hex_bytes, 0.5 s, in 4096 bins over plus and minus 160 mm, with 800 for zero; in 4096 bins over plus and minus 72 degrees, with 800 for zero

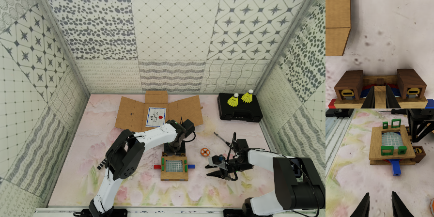R 213 820 296, -85 53 -1, -1 1 100, 32. L 55 840 394, 1 100 6, 100 -1 -2, 16. Camera 882, 0 77 64, 100 0 0

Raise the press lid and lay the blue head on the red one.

800800800800800800A1E8057FF7F97FA80380E7E5
